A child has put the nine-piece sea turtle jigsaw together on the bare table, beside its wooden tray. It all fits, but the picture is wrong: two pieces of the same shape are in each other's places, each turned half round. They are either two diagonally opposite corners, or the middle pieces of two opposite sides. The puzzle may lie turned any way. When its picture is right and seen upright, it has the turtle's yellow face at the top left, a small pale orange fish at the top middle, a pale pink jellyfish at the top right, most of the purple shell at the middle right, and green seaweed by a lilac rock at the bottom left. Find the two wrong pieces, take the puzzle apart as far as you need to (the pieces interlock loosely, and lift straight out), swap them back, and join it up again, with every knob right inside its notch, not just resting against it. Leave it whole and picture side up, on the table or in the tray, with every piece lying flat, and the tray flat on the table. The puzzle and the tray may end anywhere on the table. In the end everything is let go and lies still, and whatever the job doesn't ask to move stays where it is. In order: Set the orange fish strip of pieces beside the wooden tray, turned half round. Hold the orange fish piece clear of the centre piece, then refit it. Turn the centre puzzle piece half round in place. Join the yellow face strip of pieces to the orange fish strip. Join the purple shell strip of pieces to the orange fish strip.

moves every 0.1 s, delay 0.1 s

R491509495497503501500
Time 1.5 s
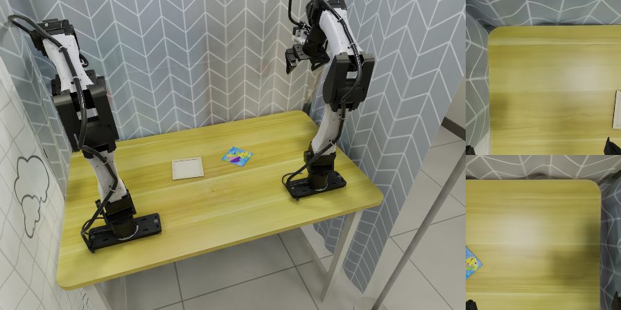C539 R557617509483590540594502534092 L390617453489590543595498530092

R482519490495506502500
R469532481492513503500
R462538476491519503500
R458542471489525503500
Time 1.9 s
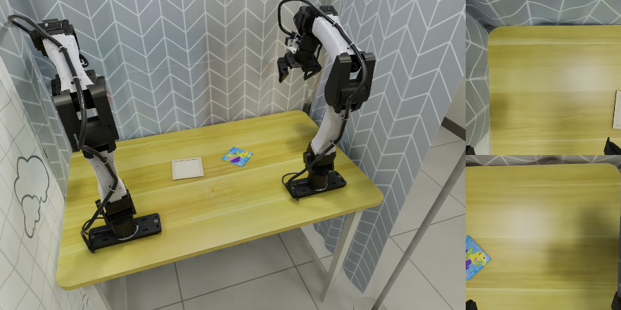C539 R551625506483593533594505533092 L390617453489590543595498530092

R457546472488529503500
R456548472488532502500
R456549473488533502500
R455552474488534500500
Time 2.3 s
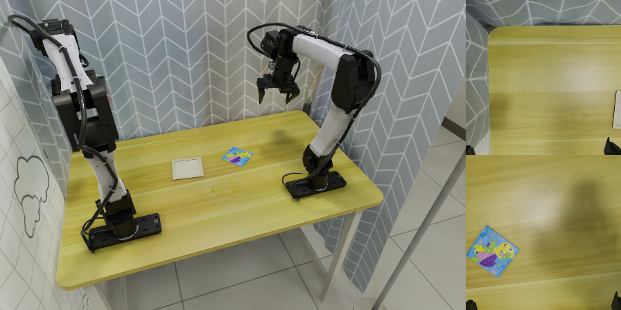C539 R532643494488597520599510513092 L390617453489590543595498530092

R454553473488534499500
R455551473489533498500
R457549474489533498500
R463543477490530498500
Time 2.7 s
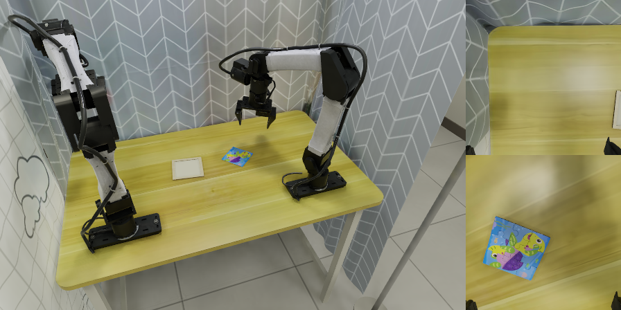C539 R516661484494599509599507486092 L390617453489590543595498530092

R466539478491526498500
R472530481493522499500
R476525483494518499500
R484513490496513500500
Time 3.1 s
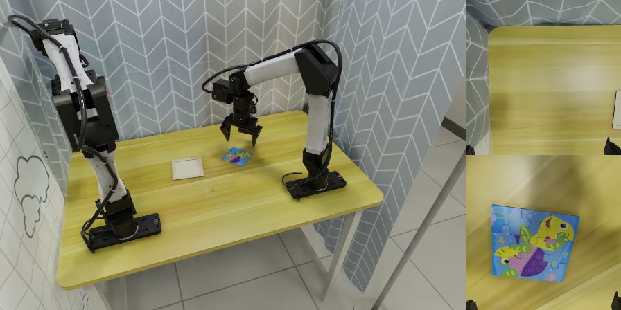C539 R506674478499600501593501464092 L390617453489590543595498530092

R490505495498508501500
R493499499500505502500
R493498500501502502500
R493498500
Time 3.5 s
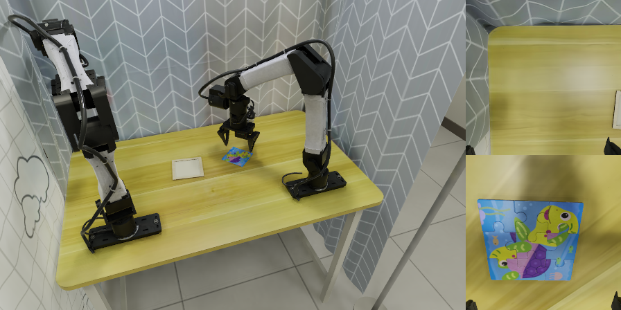C539 R504677476501600498590499457092 L390617453489590543595498530092

R493498500
R494498500
R496498501
R496498501
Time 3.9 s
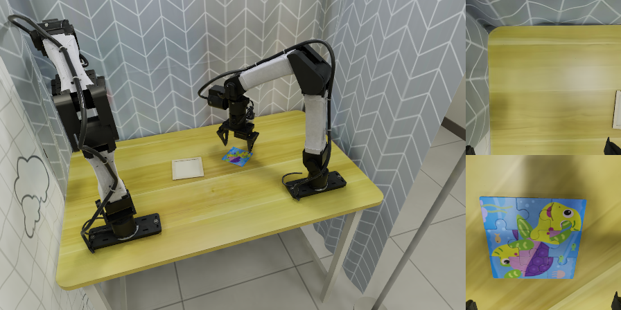C539 R503677476500600499590499456092 L390617453489590543595498530092

R497498501
R498499501
hold
hold
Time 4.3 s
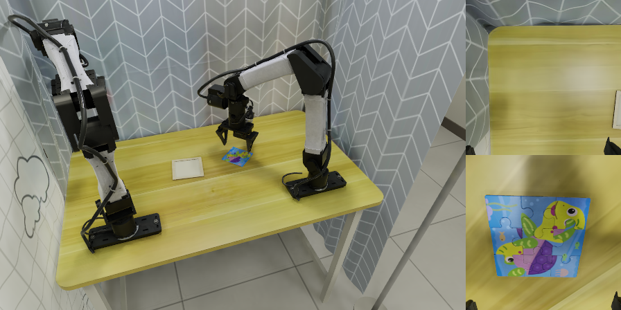C539 R503677476499600499590500456092 L390617453489590543595498530092

hold
R494506503500501501500
R489513507501503501500
R493520508501503501500
R499523508500503500500
R508521506
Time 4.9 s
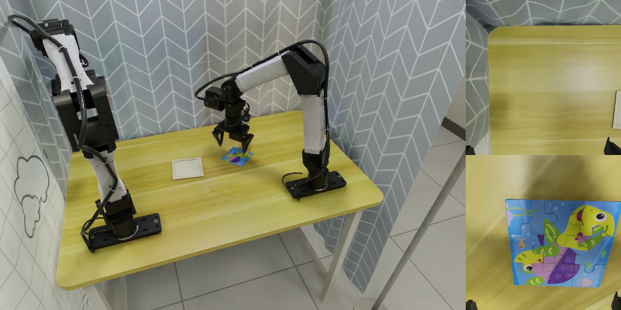C539 R498681479495600501589505455092 L390617453489590543595498530092

R516522502498502495500
R518518501498501495500
R516514501498501496500
R516512501498501496500
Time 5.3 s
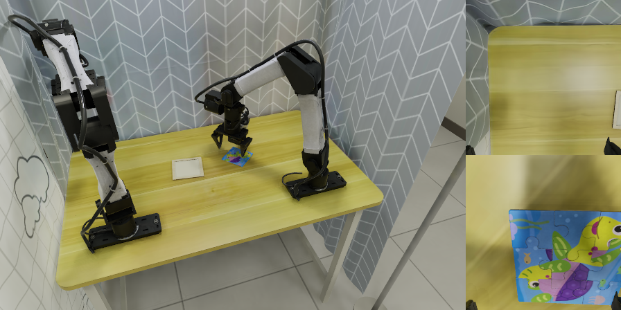C539 R497685480495600501589505454092 L390617453489590543595498530092

R516513501498501496500
R515512500498500496500
R514510499498500496500
R513508499498500497500
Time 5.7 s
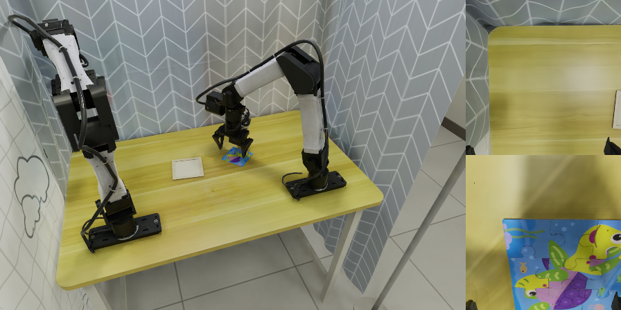C539 R498686480495600501588505453092 L390617453489590543595498530092

R513508499499500497500
R513508499499500497500
R513507499498500497500
R509504500
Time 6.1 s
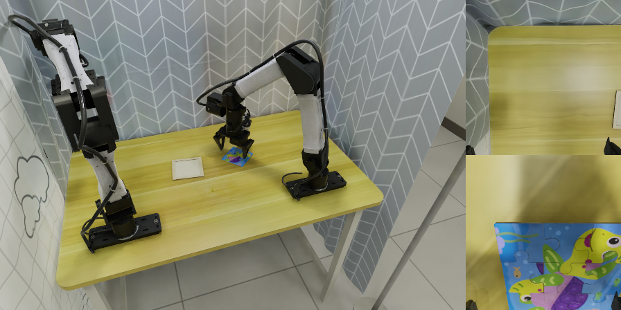C539 R500687480496600501588503453092 L390617453489590543595498530092

R506502500
R504501499
R502501499
hold
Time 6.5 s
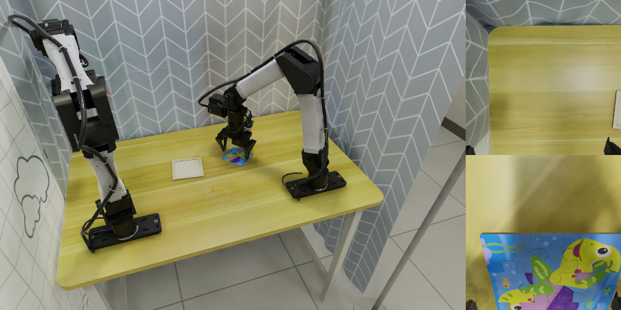C539 R501688480498600500588502453092 L390617453489590543595498530092

hold
R503501499
R505503500500500499500
R504502500
R501500501
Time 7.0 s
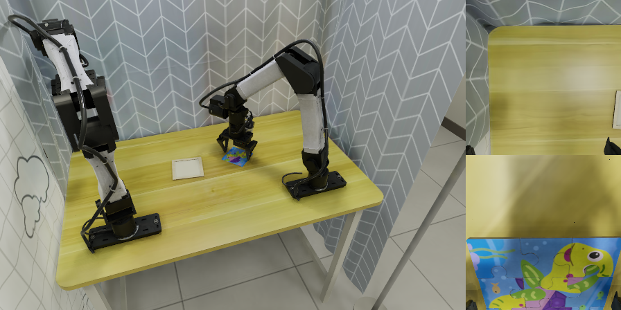C539 R503689480499600499588500453092 L390617453489590543595498530092

hold
R499499502
R498499502
R498498502
R499498502
R499499502
R499499502
R499499501
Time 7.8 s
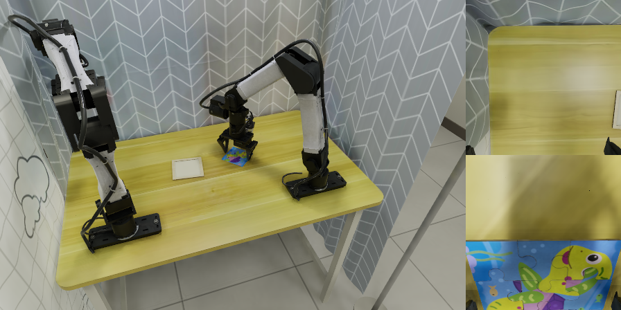C539 R503689480499600499588500453092 L390617453489590543595498530092

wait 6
R500499501
hold
R501502501500500499500
R502505500499500498500
R502506500
R501505500
R501504499
R501504499
R501505499
R501505499
R501504499
R501504499
R501503500
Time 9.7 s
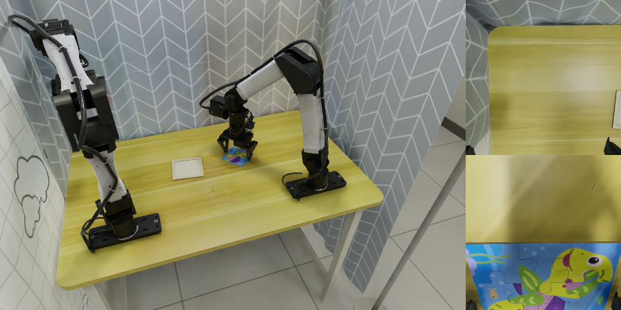C539 R503690480500600499588500453092 L390617453489590543595498530092

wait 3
R501502499
R503504498
R504504497
R503503498
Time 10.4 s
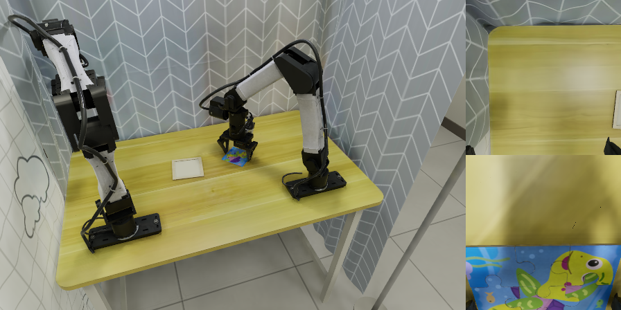C539 R503690480500600499588499453092 L390617453489590543595498530092

R504502498
R504502498499500499495
R504502498499500499495
R503502498499500499495
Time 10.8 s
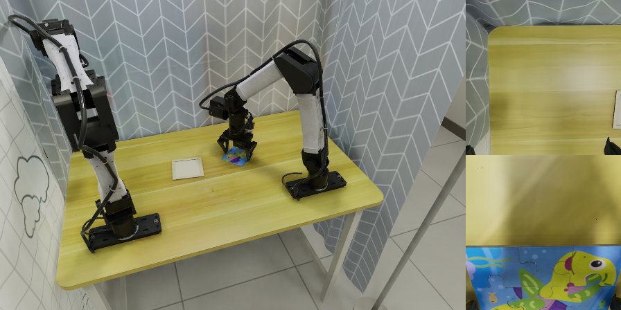C539 R503691480500600499588500453090 L390617453489590543595498530092

R503502498499500500495
R503502498499500500495
R504502497499500499495
R504502497499500499495
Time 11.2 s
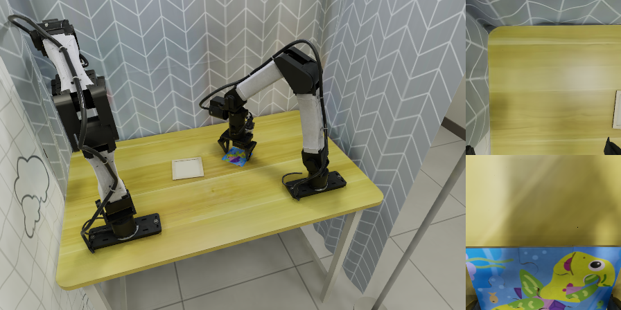C539 R503691480500600499588500453085 L390617453489590543595498530092

R503502497499500499495
R502501498499500500509
R501499498
R501499498
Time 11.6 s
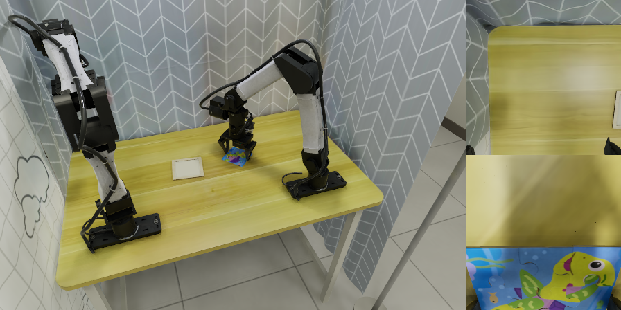C539 R503691480500600499588500453085 L390617453489590543595498530092

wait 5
R499496501501500501500
R496492502502500503500
R495488503502500504500
R495484503503500505500
R493480505504500506500
R491477506504500506500
R490473501504489505500
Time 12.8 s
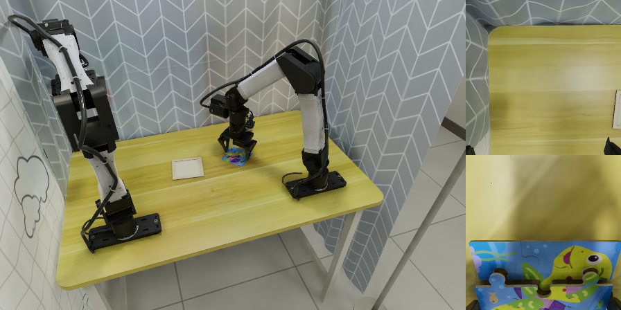C539 R503689480498600500588501453085 L390617453489590543595498530092

R487469497504479504500
R479470491505462506500
R473476486505448507500
R474482480505437505500
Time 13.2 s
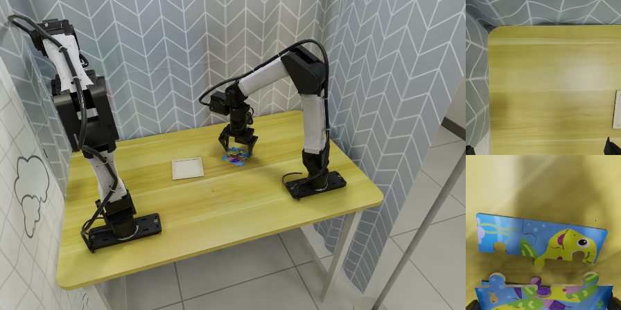C539 R504685478500600498594500467085 L390617453489590543595498530092

R475484478505432504500
R474485477505429505500
R474485477504428505500
R474485477504427505500
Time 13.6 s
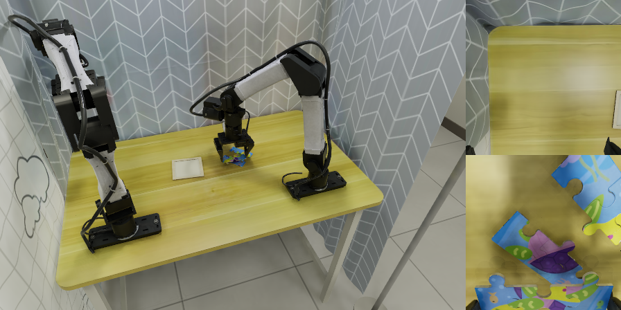C539 R500684469500600498596500529085 L390617453489590543595498530092

R473485477504426505500
R474487475504426505500
R475489475504426504500
R475490474504426504500
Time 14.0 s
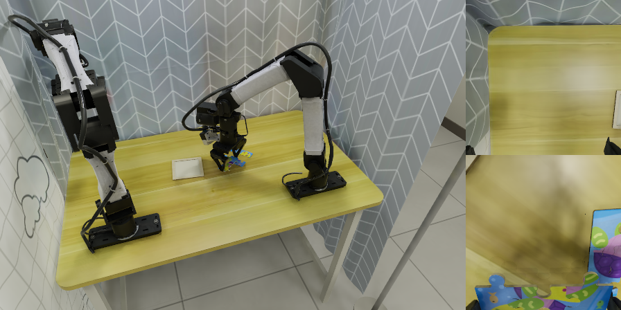C539 R495683458501600498545502589085 L390617453489590543595498530092

R475491474504426503500
R476493475503429503500
R477494476503432502500
R481498476503440502500
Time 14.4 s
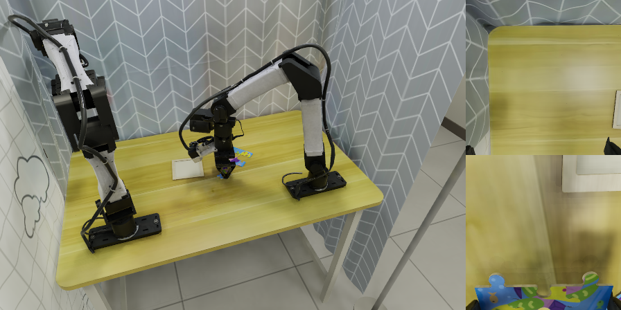C539 R492683450501600499475501597085 L390617453489590543595498530092

R483503475503447503500
R488509478502463503500
R492514481502476502500
R498515486501487500500
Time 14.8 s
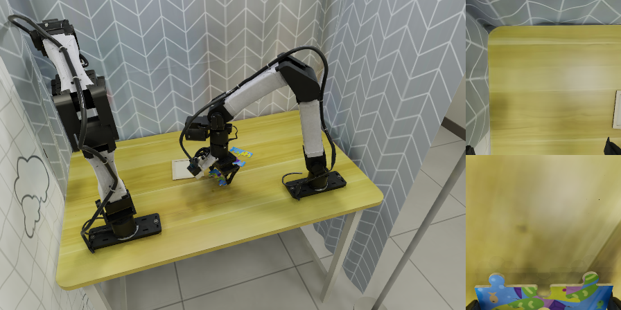C539 R489684442501600500433500574085 L390617453489590543595498530092

R499514489501493500500
R497510492501496501500
R496508493501497501500
R496508494
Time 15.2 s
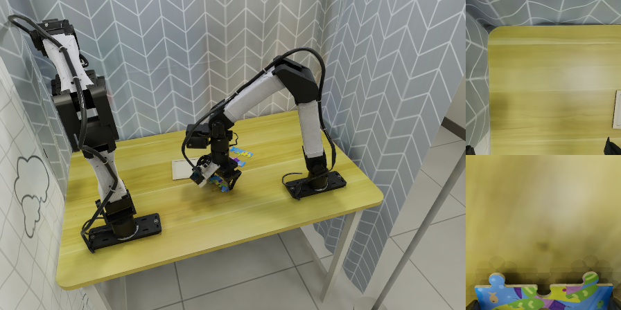C539 R491689440502600500428501570085 L390617453489590543595498530092

R496508495501498500500
R496505497
R495501500
R495501499
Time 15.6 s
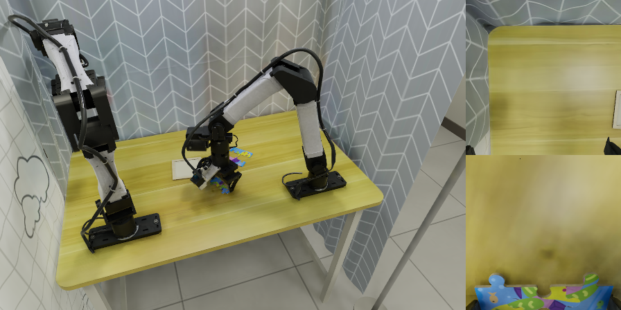C539 R491690440503600500428502569085 L390617453489590543595498530092

R495501499
R495501499
R495501499
R495501499
R495501499
R495501499
R495500499
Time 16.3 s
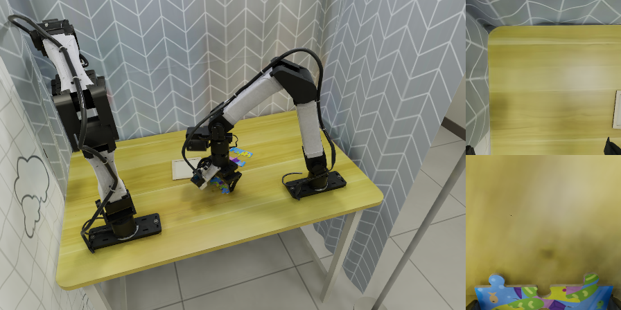C539 R491690440503600501427502569085 L390617453489590543595498530092

R496500499
R497500498
R499500498
hold
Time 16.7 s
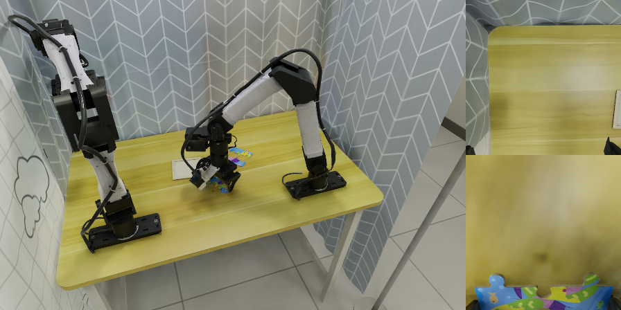C539 R490691440502600502427500568085 L390617453489590543595498530092

hold
R499499500500500500514
R499499500500500500507
R498495500500500502500
R497491501500500503500
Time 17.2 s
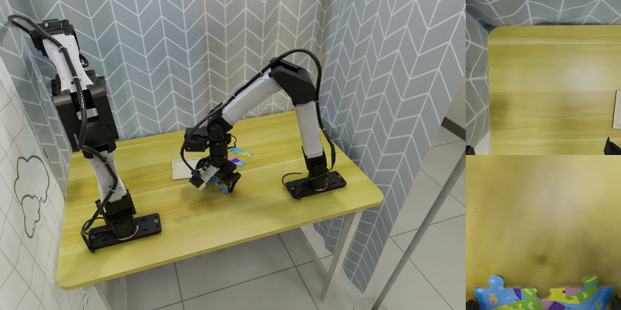C539 R490691440502600502427500568091 L390617453489590543595498530092

R496487501500500504500
R495483501500500506500
R493479501500500507500
R491474501500500508500
R492467501499510507495
R493461500499520507495
R496466500498537506495
